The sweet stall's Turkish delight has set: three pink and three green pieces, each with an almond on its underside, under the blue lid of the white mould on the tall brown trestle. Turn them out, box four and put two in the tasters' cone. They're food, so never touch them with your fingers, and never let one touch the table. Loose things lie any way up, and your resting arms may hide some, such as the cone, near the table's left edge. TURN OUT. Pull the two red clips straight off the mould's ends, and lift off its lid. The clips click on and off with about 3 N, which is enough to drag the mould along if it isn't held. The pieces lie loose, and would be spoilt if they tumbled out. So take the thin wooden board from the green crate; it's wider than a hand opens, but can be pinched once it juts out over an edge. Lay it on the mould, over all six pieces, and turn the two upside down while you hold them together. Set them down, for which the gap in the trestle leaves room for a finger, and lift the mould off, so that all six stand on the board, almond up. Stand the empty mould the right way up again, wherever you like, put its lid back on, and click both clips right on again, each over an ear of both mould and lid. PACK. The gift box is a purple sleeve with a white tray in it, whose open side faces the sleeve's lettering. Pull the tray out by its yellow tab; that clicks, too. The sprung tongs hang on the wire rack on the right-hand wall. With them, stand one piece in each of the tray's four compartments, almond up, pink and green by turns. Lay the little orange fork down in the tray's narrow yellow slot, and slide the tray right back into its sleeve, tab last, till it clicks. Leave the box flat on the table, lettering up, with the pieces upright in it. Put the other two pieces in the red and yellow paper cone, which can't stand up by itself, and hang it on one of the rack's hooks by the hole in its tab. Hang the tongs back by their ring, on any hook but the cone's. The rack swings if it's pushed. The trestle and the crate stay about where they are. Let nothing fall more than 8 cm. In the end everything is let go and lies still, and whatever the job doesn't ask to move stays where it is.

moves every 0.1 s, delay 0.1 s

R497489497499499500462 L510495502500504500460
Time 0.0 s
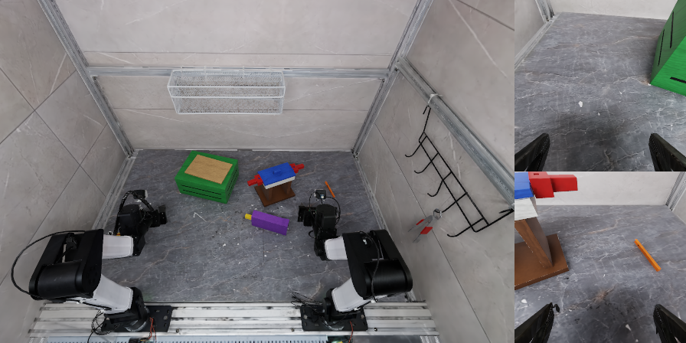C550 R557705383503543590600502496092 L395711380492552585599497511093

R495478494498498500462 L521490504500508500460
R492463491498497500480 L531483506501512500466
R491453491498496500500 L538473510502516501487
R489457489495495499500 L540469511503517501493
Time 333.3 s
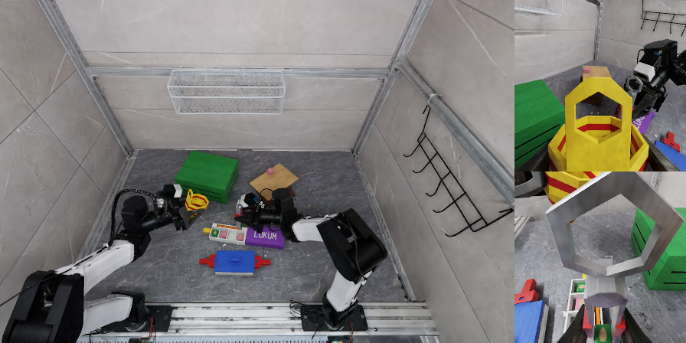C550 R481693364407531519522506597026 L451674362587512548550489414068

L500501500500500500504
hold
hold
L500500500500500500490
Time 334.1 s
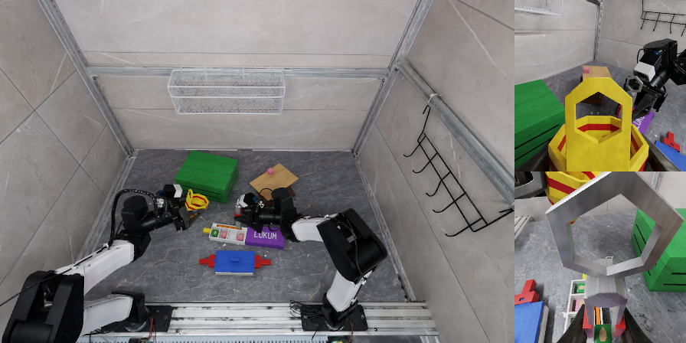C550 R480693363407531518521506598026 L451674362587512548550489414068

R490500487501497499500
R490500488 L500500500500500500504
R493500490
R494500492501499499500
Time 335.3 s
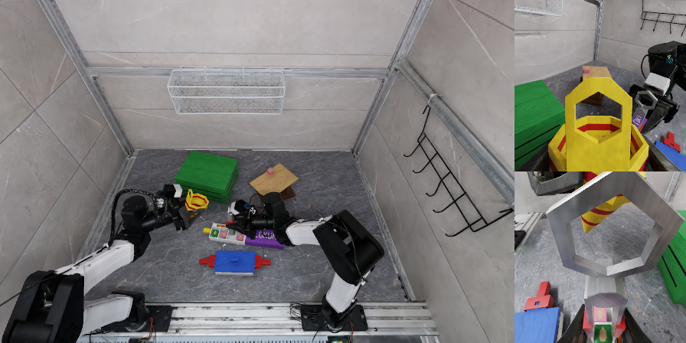C550 R473694357406533512514505599026 L451674362587512548550489414068

R500497497
R500497496
R500497496 L500501500499500500490
R500498497
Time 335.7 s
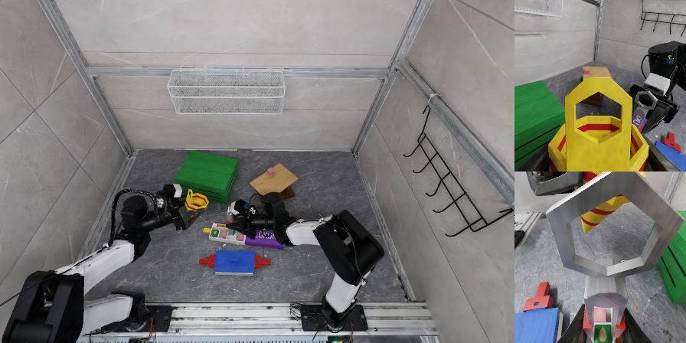C550 R473693356406532512514504599026 L451674362587512549550489414068

R501501498 L500502500499500500504
R501503498
R501502499
L500501500499500500490
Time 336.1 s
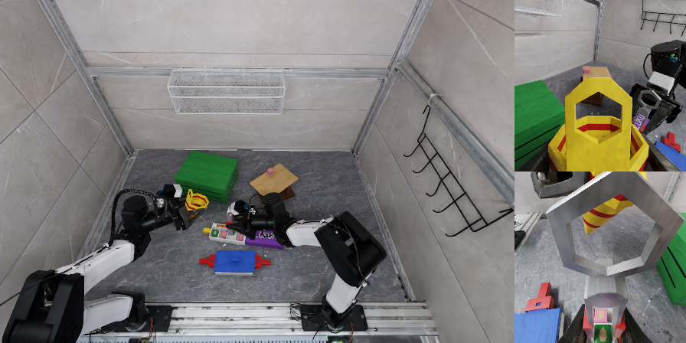C550 R473693356406533513515504599026 L451674362587512548550489414068

hold
L500500500500500500504
R498502502502499502500
R496506504504499503500
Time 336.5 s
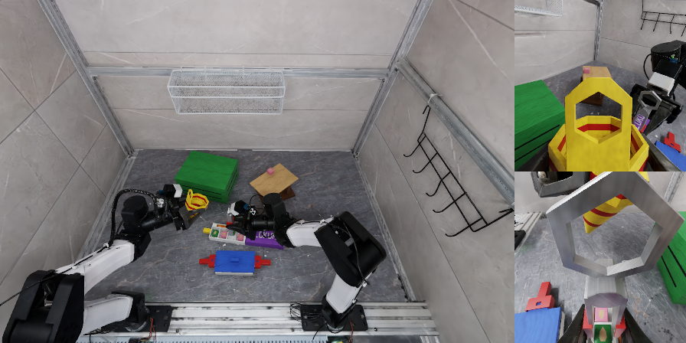C550 R473693356406533513515504599026 L451674362587512548550489414068

R497511504504499503500 L500501500500500500490
R498518502
R499517500 L500501500500500500504
R499513500500499500500
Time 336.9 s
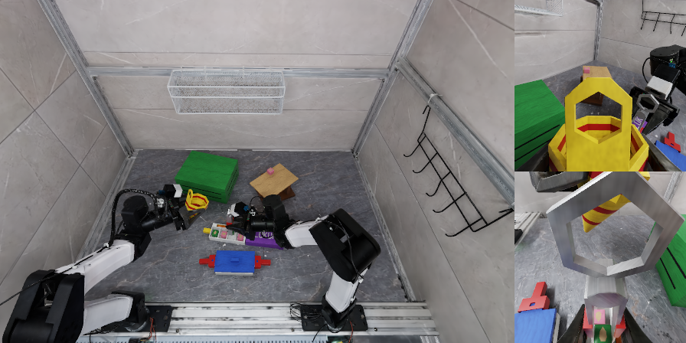C550 R473695356406531513515501599026 L451674362587512548550489414067

R499511500
R500513499498499499500 L500500500500500500490
R501516498497499498500
R501517497496499498500 L500500500500500500504
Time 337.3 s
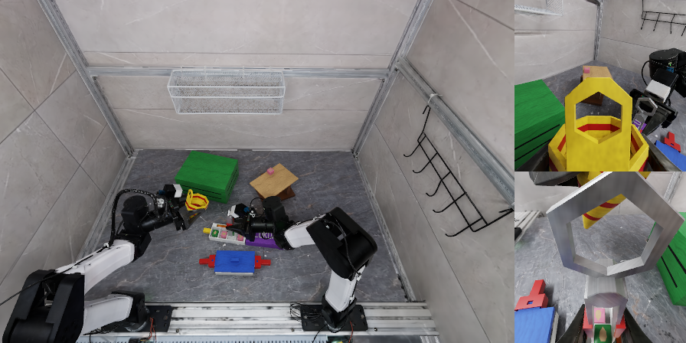C550 R473697356406530514515501599026 L451674362587512548550489414068

R501516497496499498500
R501514497497499498500
R501511498 L500500500500500500490
R500510498
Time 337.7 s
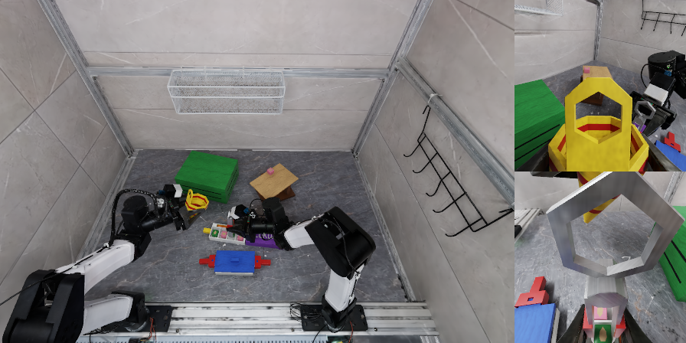C550 R473699356406531513515502599026 L451674362587512548550489414068

R500510499 L500500500500500500504
R500510498
R500508499
R500504499 L500500500500500500490
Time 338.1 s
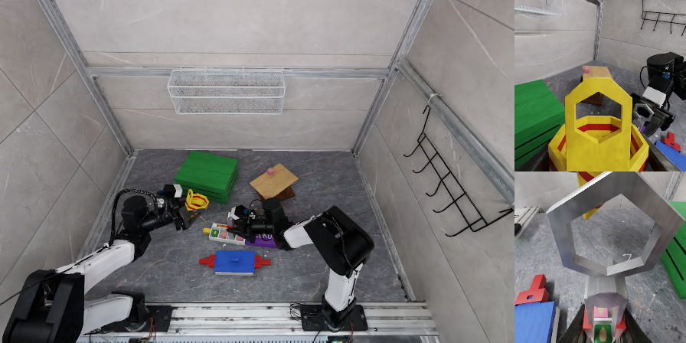C550 R473700356406533513515504599026 L451674362587512548550489414068

hold
L500500500500500500504
hold
R500499499500499501514
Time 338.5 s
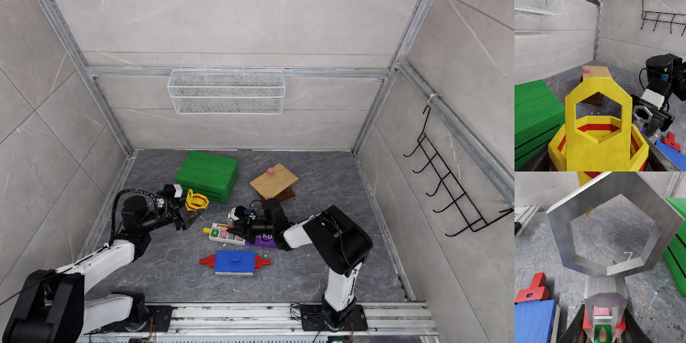C550 R473701356406533512514504599026 L451674362587512548550489414068

L500500500500500500490
R500500500500500500496
R501501501500500500490 L500500500500500500504
R501502500499500499495
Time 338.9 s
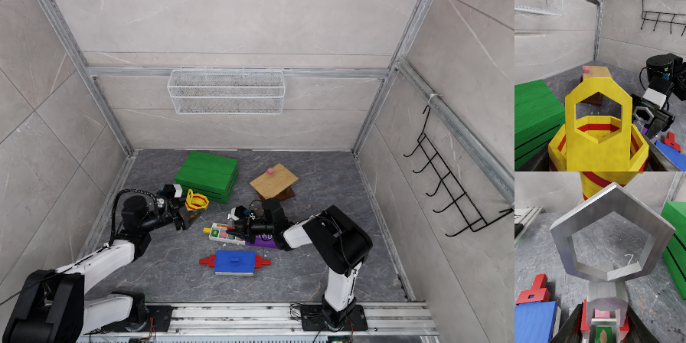C550 R473700355406532511513503599033 L451674362587512548550489414067

R501502500
L500500500500500500490
hold
L500500500500500500504
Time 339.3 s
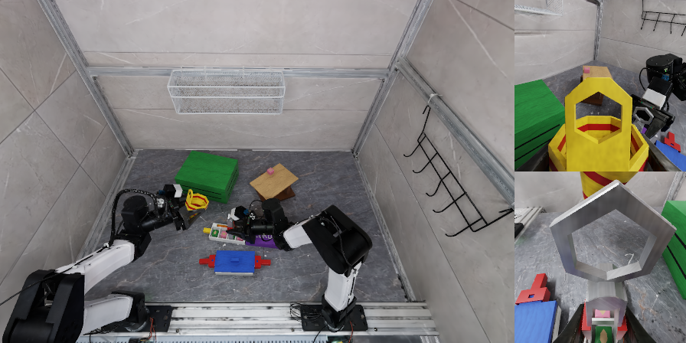C550 R473701355406532511513504599031 L451674362587512548550489414068

hold
R500490500
R500479500 L500500500500500500490
R500470500
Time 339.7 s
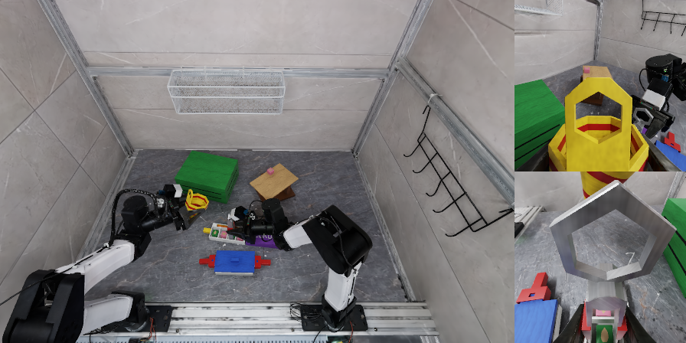C550 R473701355406533511513505599031 L451674362587512548550489414068

R499461501 L500500500500500500504
R501457507503502502500
R504458511502503502500
R511458521501507501500 L500500500500500500490
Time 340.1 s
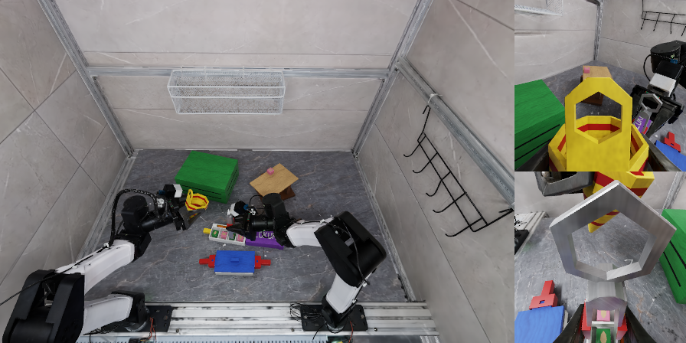C550 R473692355406533511513505599031 L451674362587512548550489414068

R517456530501510501500
R524451541501514501500 L500500500500500500504
R528449546501517501500
R531451550500519500500
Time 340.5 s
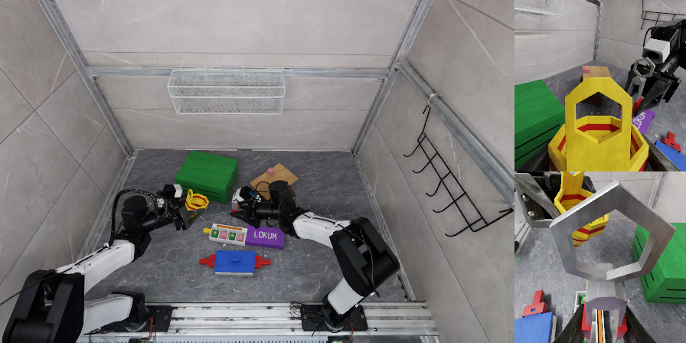C550 R479681364407532520522504597031 L451674362587512548550489414068

R533453551500520500500 L500500500500500500490
R531461547499519500500
R529468543499518500500 L500500500500500500504
R526473539499517500500
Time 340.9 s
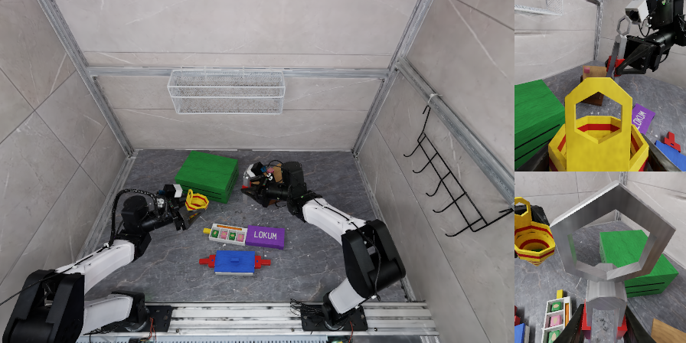C550 R489669380412532536539503592031 L451674362587512548550489414067

R525478540499517500500
R526483543500517500500 L500500500500500500490
R527488545499518500500
R528491546499518500500 L500500500500500500504
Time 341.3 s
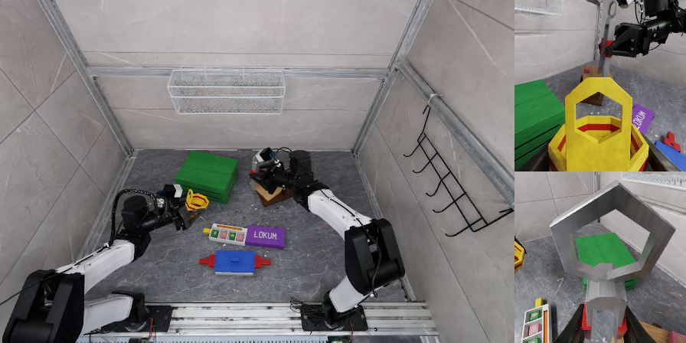C550 R496663391418532548551503586031 L451674362587512548550489414067

R528491546500518501500
R528489547501518501500
R521489536502515501500 L500500500500500500490
R519489533503514501500
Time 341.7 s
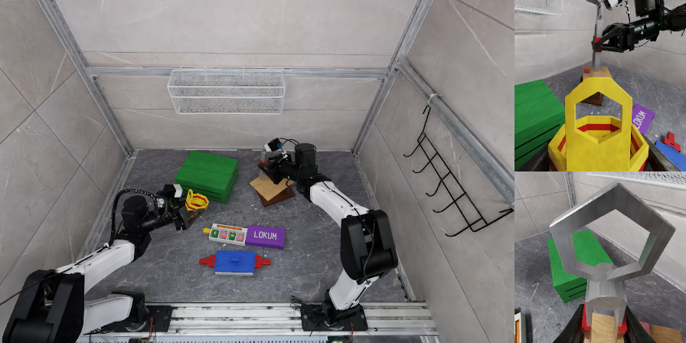C550 R504664403426534558564505577031 L451674362587512548550489414068

R517490529503513502500 L500500500500500500504
R518489531503512502500
R517488530504512502500
R515484526505510502500 L500500500500500500490
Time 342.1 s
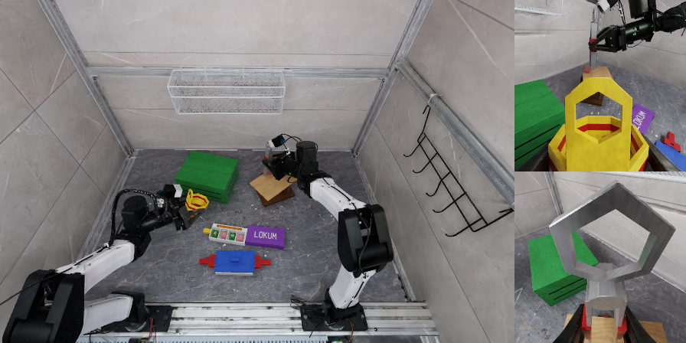C550 R509667410432536564570506571031 L451674362587512548550489414068

R510486519506508502500
R507488515506506502500 L500500500500500500504
R505490513506505502500
R505493512506505501500
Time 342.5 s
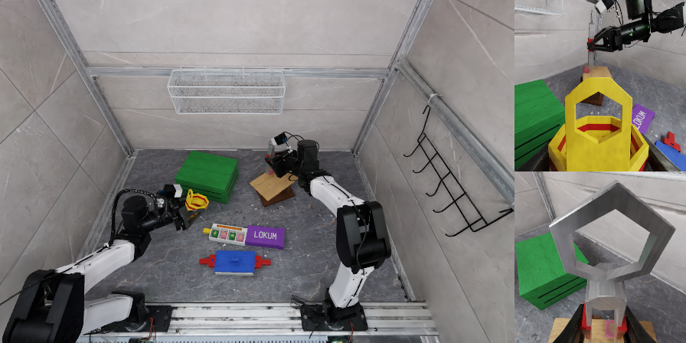C550 R511667413435536567573506568031 L451674362587512548550489414068

R505496512505505501500 L500500500500500500490
R506499511505505501500
R506500509504505501500 L500500500500500500504
R506498508504505501500
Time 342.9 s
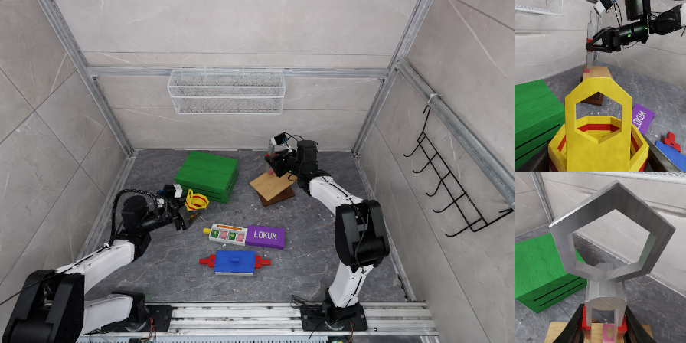C550 R511668414435535568573505568031 L451674362587512548550489414067

R506496508504504501500
R505493508504504501500 L500500500500500500490
R505494507503504501500
R505495507503504501500 L500500500500500500504
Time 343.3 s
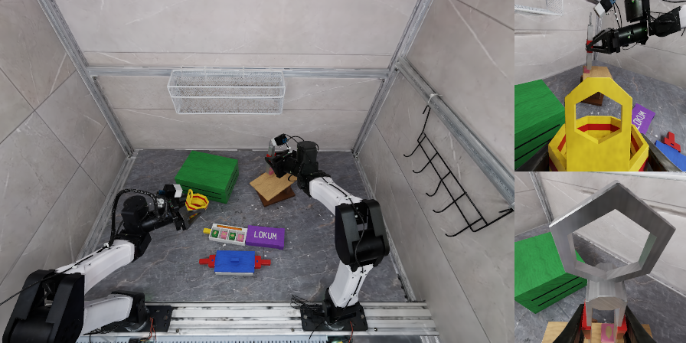C550 R511669414436534568574505567031 L451674362587512548550489414067

R504495506503504501500
R503497504502503501500
R502499502 L500500500500500500490
hold
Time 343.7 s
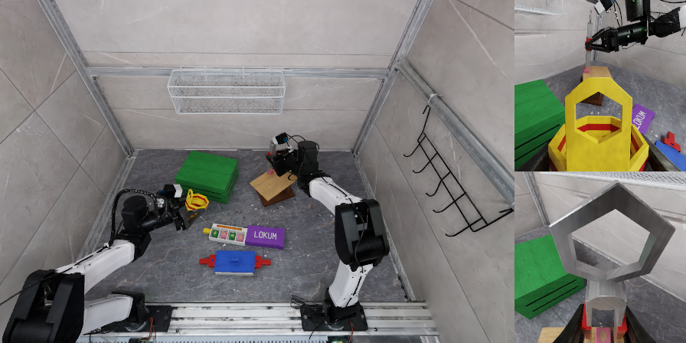C550 R512667416437532571576504565031 L451674362587512548550489414068

L500500500500500500504
hold
hold
R498502501501499500500 L500500500500500500490
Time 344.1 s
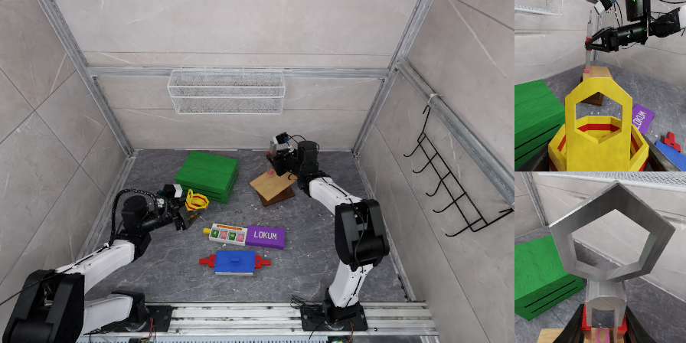C550 R512667416438532572576504565031 L451674362587512548550489414068

R497503503503499501500
R497508502503499501500 L500500500500500500504
R497510501
R497506500
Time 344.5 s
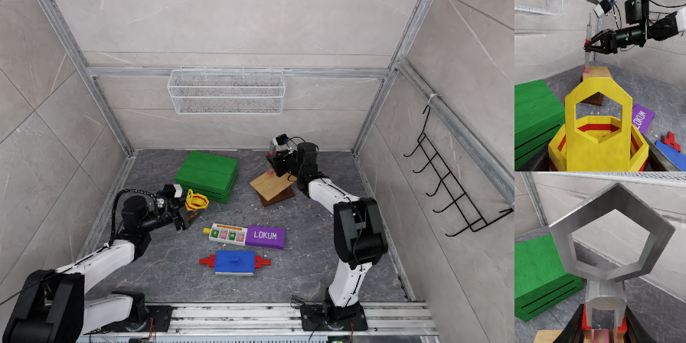C550 R512670416438531572576503565031 L451674362587512548550489414068

R497502500501499500500 L500500500500500500490
R497501499
R497504498499499500500 L500500500500500500504
R497507497
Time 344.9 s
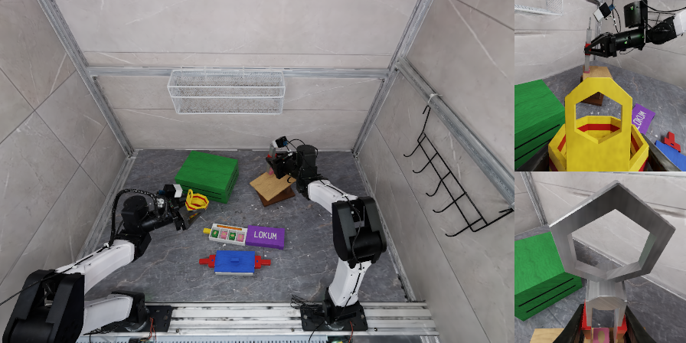C550 R512672416438531572576503565031 L451674362587512548550489414067

R497508497
R498506498 L500500500500500500490
R498502499
R498499500 L500500500500500500504
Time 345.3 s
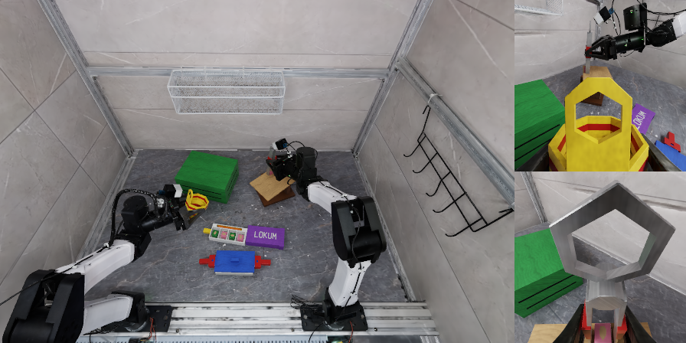C550 R512674416438532572576504564031 L451674362587512548550489414067

R498498499
R498498499
R498499500 L500500500500500500490
hold
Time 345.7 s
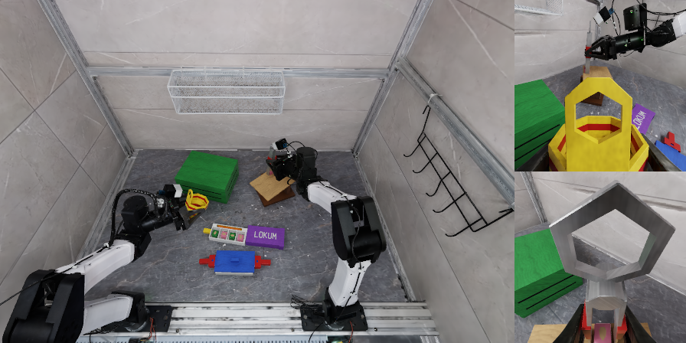C550 R512674416438532572576504564031 L451674362587512548550489414068

R499499500499499500492 L500499500500500500504
R500499500499499500492
R499499500499499500492
R499499499499499500494 L500500500500500500490
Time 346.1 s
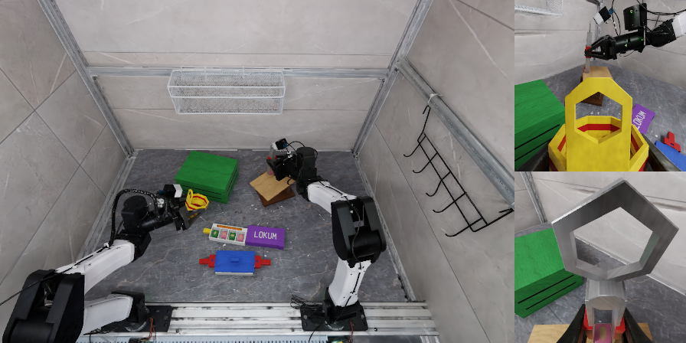C550 R512674416438531572576504564027 L451674362587512548550489414068

R498499499499499500494
R499499500499499500494 L500500500500500500504
R499499500499499500505
hold
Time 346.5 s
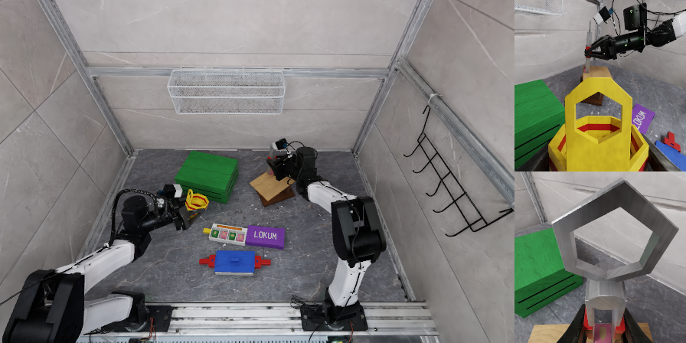C550 R512674416438532572576504565026 L451674362587512548550489414068

R501487499 L500500500500500500490
R504476498
R504466496 L501500499495500505504
R503458494501500501500 L501501499490500510500
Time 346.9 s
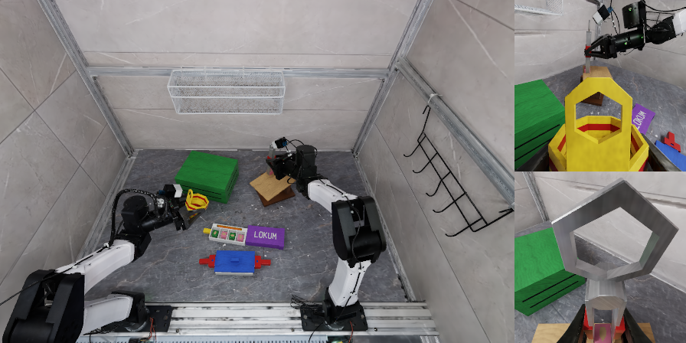C550 R512673416437534570576506565026 L451674362587513548550488414067

R498456489500500504500 L501499500486500515500
R493457486498499507500 L500499500485500517490
R485467483493499512500 L499507497482500518490
R481476481488499516500 L498515494479499519504
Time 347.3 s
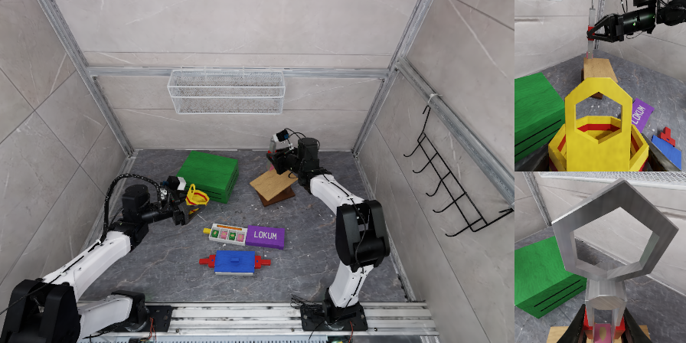C550 R512665415436534569575510565026 L452671364584527547551486415067

R475481479485498519500 L498517492478500520500
R473480478484498521500 L497517493478500520500
R473477478484498522500 L496516492479500520500
R474475479485498522500 L495515491479500520500
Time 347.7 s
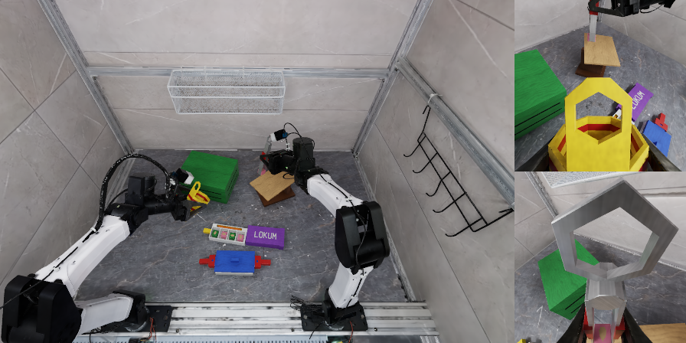C550 R505665411430535562571534562026 L452672364578548540554479419067

R474475478485498523500 L495514490479500520500
R474475478485498523500 L495512490480500520500
R474474478486498523500 L494511489485500515500
R474475478486499523500 L494509489490500510500
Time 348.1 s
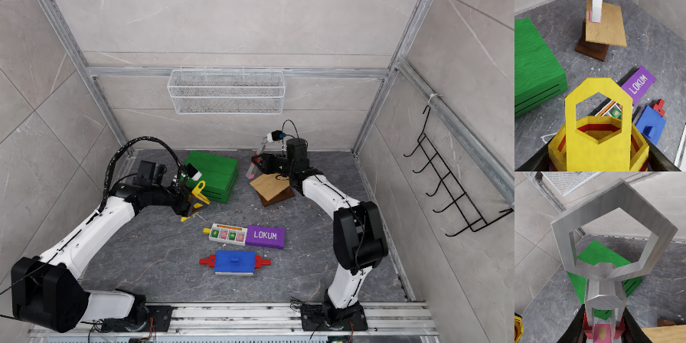C550 R497663407423531555561559553026 L452673364568566530558475423067

R474478478486499523500 L494508489493500506500
R475479478486499523500 L496504493496501504500
R476479479486499524500 L498501495498501503500
R476477479486499524500 L499499497
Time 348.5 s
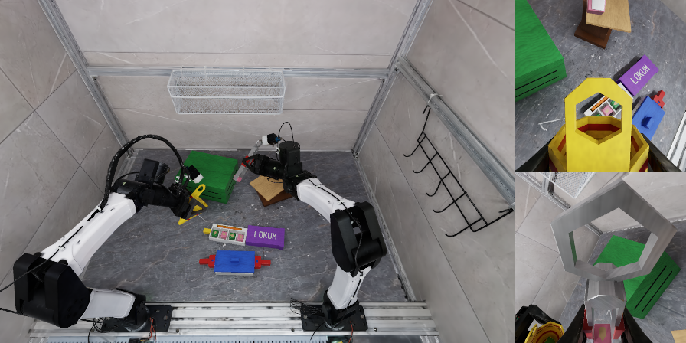C550 R489663402417525549547578540026 L451676362564572526560473425067

R476478479488499523500 L500498498
R476478479489499521500 L500498499
R478483478493499517500
R482486480496500513500 L500501499500500500490
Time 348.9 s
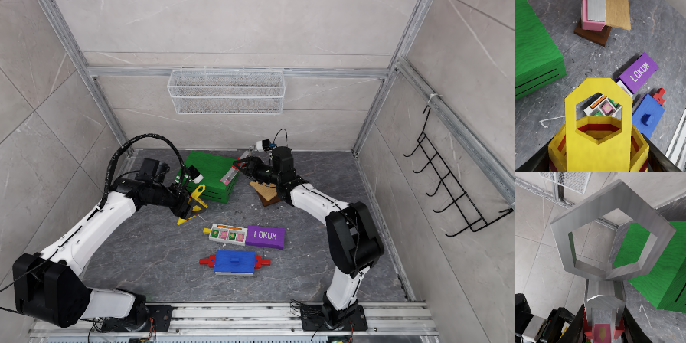C550 R480662396412516545530592526026 L451675362563573525560474424068

R486489483499501510500
R491489487502503507500 L501500500500500500504
R494488491505504505500
R497488493506504504500
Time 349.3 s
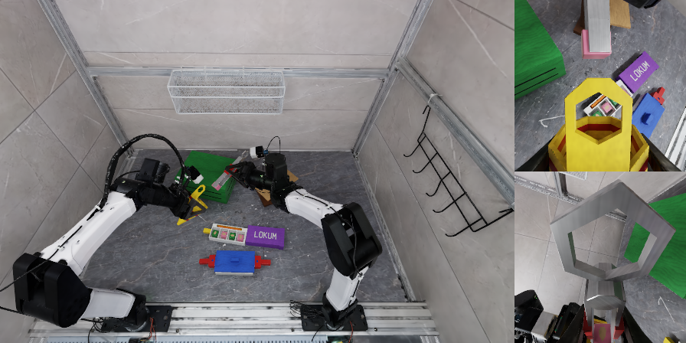C550 R474663391410513542523595519026 L451675361563574525560474424067

R498488493506504503500 L500500501500500499490
R498488493506504503500
R498488492506503503500 L500500501500500499504
R498488492506503503500
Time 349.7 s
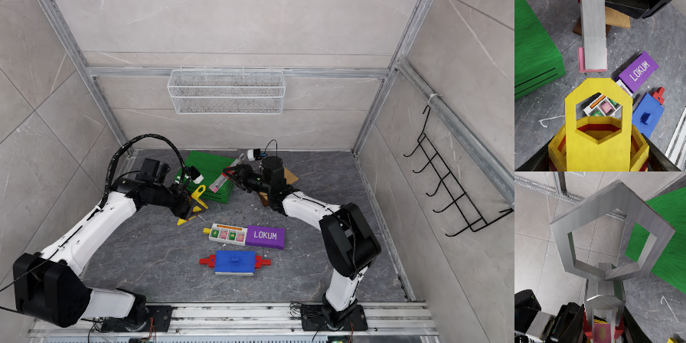C550 R472664389410513542523596519026 L451675361563574525560474424068

R500487494507503503500 L500500501500500500490
R502486496507503503500
R503484497507503503500 L500500500500500499504
R504484498506503503500 L500499500
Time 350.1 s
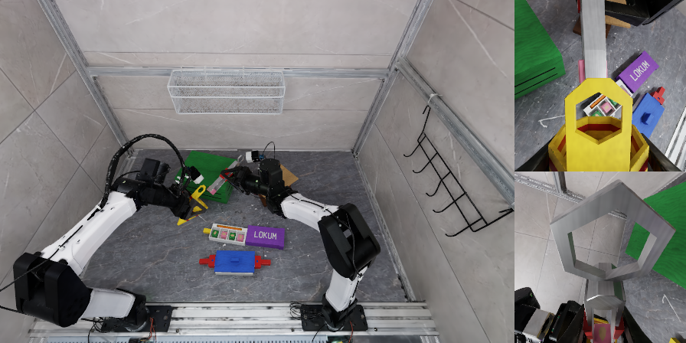C550 R471665388410513542522596519026 L451676361563574525560474424067

R504485497506503502500
R504485497506503502500 L501499500500500499490
R503486497506502502500
R502488498505501502500 L501499500500500500504
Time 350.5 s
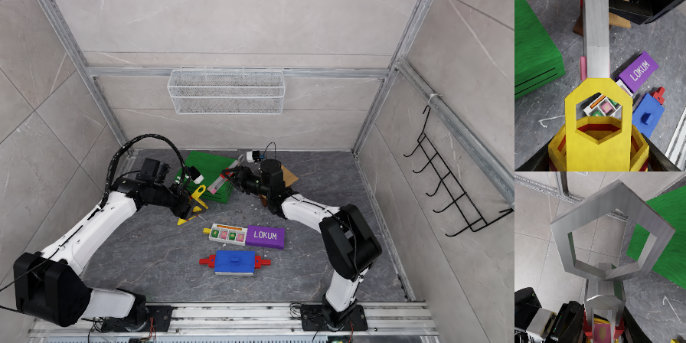C550 R472663388411511544522595521026 L451675361563574525560474424068

R501494500503501501500
hold
R500503500 L500499500500500500490
R500503500
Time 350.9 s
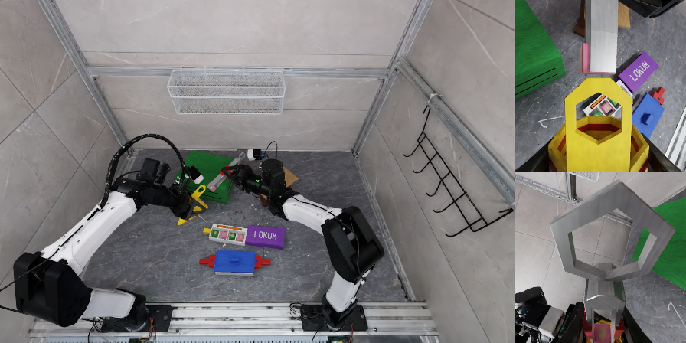C550 R472660388411508546520595524026 L451675361563574525560474424068

R500502500 L500499500500500500504
hold
hold
R495501497500501500500 L500499500500500500490
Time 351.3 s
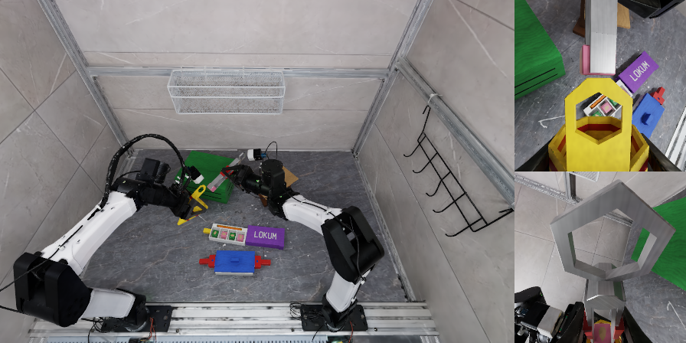C550 R472661388411508546521595524026 L451675361563574525560474424068

R490500494501503501500
R487502490501503501500 L500499500500500500504
R488504489
R491503491501502502500
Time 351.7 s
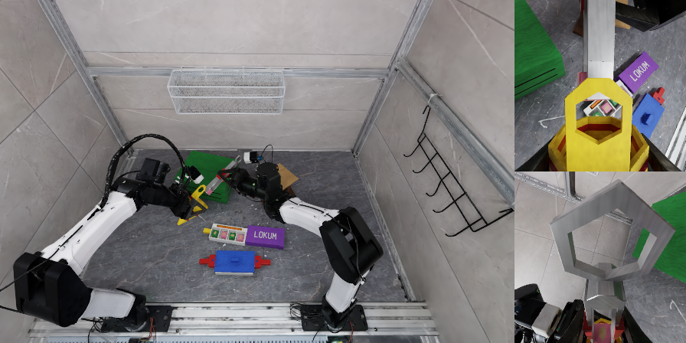C550 R468662385412508546521595524026 L451675362563573525560474424068

R493502493501503502500 L500500500500500500490
R492501493500502502500
R490502491500502502500 L500501499500500500504
R491503491499502503500
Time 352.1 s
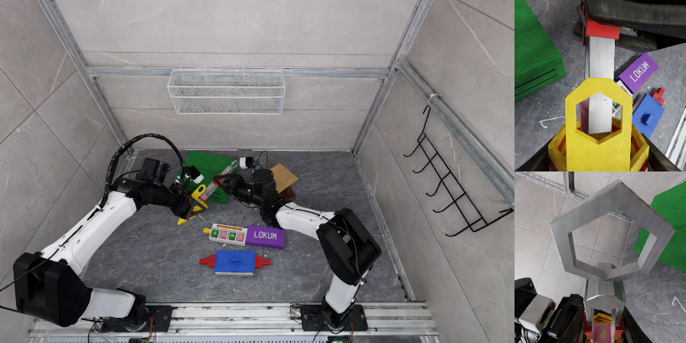C550 R465664381412508547522594525026 L451675362563573525560474424067

R492503493499502503500
R494503496499502502500 L500501500500500500490
R496502498 L500501500
R496505498498501501500 L500501499500500500504
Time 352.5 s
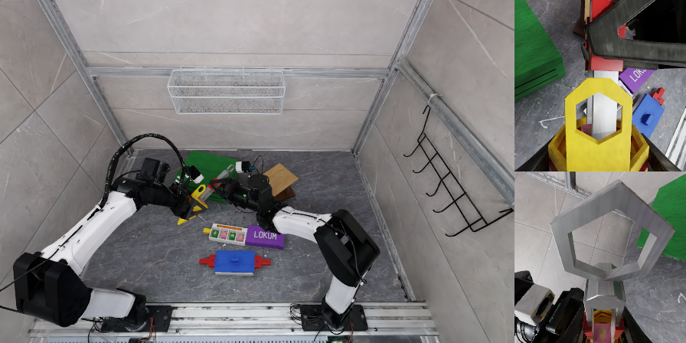C550 R462665377412507547521594526026 L451675362563573525560474424067

R497507497
R496508496497499500500
R496508496497499500500 L499501500500500500490
R497507498497499500500
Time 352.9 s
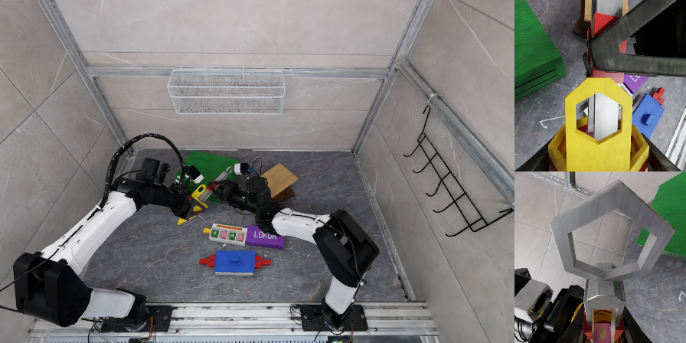C550 R461666376412507547521594526026 L451675362563573525560474424068

R498506499497500500500 L500501499500500500504
R499506500497500500500
R499506501497500500500
R499506501497500501500 L499501500500500500490
